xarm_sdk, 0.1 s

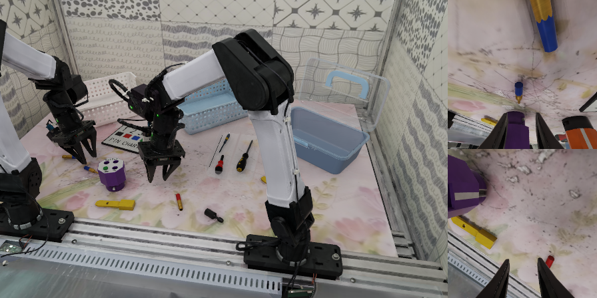R 152 35 64, -9 20 -97, 57 -79 -22, 36. L 218 261 50, -11 -30 -95, 95 -32 -1, 35. Camera -486 -237 638, 80 13 -59, 16 -99 0
right.set_servo_cartesian([152.5, 35.0, 63.6, -167.2, -2.4, 35.1])
right.set_gripper_position(330)
left.set_servo_cartesian([217.9, 260.6, 49.6, -179.7, 18.3, 71.2])
left.set_gripper_position(319)

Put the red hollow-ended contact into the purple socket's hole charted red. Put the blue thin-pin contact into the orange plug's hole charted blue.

right.set_servo_cartesian([140.7, -0.2, 53.5, -174.3, 9.0, 31.2])
right.set_gripper_position(328)
left.set_servo_cartesian([218.1, 260.7, 49.5, -179.7, 18.3, 71.2])
left.set_gripper_position(325)
